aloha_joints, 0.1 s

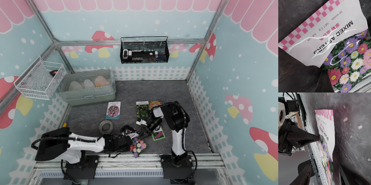R joints 25 116 52 -53 -61 -28, 147 -77 32, -56 70 -44, 23 -37 -90, 50. L joints -77 86 34 -13 -8 -75, 92 15 14, 22 -38 -90, -3 -92 38, 0. Camera -119 -58 889, 62 -1 -78, -1 -100 0
[-1.350, 1.498, 0.596, -0.222, -0.137, -1.307, 0.00, 0.432, 2.019, 0.913, -0.933, -1.067, -0.483, 0.52]

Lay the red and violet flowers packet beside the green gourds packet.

[-1.350, 1.513, 0.600, -0.250, -0.130, -1.311, 0.00, 0.485, 1.952, 0.869, -0.792, -1.092, -0.348, 0.53]
